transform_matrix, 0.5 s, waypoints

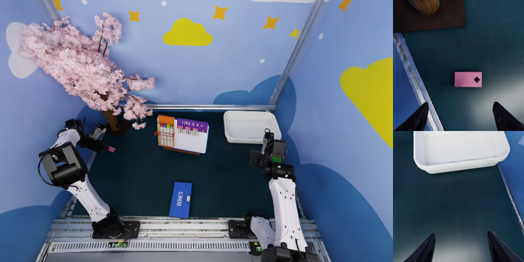R 264 -356 212, 65 -13 -75, -20 -98 0, 63. L 419 499 70, 39 -13 -91, -39 -92 -4, 79. Camera -135 -51 894, 63 -1 -78, 0 -100 1
right matrix: 0.735 -0.202 0.647 0.264 -0.153 -0.979 -0.132 -0.356 0.660 -0.002 -0.751 0.212; gripper: 0.063
left matrix: 0.830 -0.393 0.395 0.419 -0.371 -0.919 -0.134 0.499 0.415 -0.036 -0.909 0.070; gripper: 0.079

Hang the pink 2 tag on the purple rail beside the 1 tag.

right matrix: 0.734 -0.202 0.648 0.265 -0.155 -0.979 -0.129 -0.356 0.661 -0.006 -0.751 0.212; gripper: 0.064
left matrix: 0.828 -0.412 0.380 0.415 -0.372 -0.911 -0.178 0.489 0.419 0.006 -0.908 0.065; gripper: 0.080
